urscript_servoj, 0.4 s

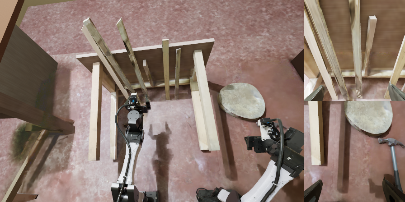R joints -41 91 112 -89 -18 -38, 272 -391 312, 48 -1 -87, 0 -100 1, 92. L joints -7 96 78 8 -8 -1, 538 178 322, 99 2 -16, 2 -100 0, 90. Camera 142 -3 1150, 40 11 -91, -3 -99 -14
servoj([-0.7229, 1.5804, 1.9566, -1.5552, -0.3078, -0.6547]) # right
rq_move(0) # right
servoj([-0.1235, 1.6822, 1.3679, 0.1436, -0.1328, -0.0185]) # left
rq_move(5) # left

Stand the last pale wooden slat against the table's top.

halt
